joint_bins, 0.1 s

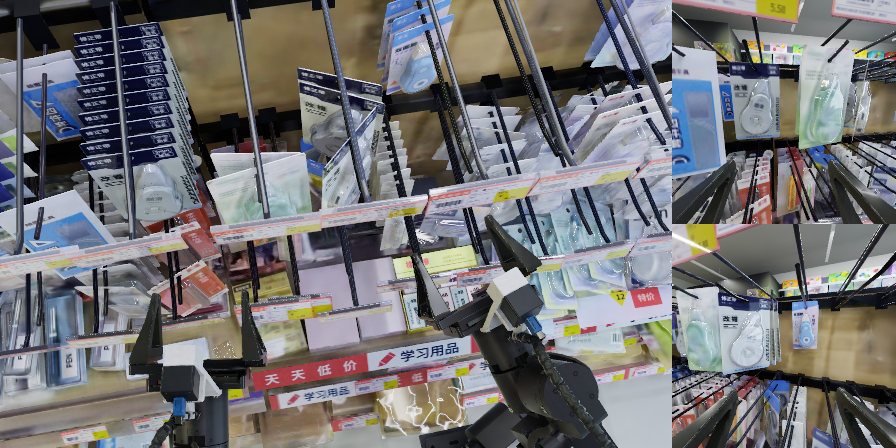R joints 26 26 46 -2 10 -3, 214 -157 438, 92 27 29, 28 -96 0, 92. L joints -59 31 46 6 -48 15, 205 127 435, 96 -16 24, -17 -99 0, 92. Camera 1 21 1140, 35 -7 -93, -20 -98 0

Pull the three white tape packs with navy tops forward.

153 134 127 139 147 120 255 129 128 128 128 129 128 255
